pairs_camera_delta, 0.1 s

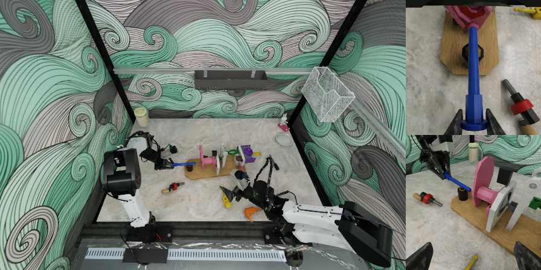R 119 217 783, -71 -30 64, 67 -57 48, 95. L -167 163 889, 65 48 58, 17 66 -73, 29. Camera 861, 0 -65 -76

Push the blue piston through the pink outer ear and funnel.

R: position x=+0 y=+0 z=+0 rotation rx=+0.0 ry=+0.0 rz=-0.1 grip=+1 | L: position x=+18 y=-4 z=+1 rotation rx=+0.5 ry=+3.4 rz=-2.1 grip=-29
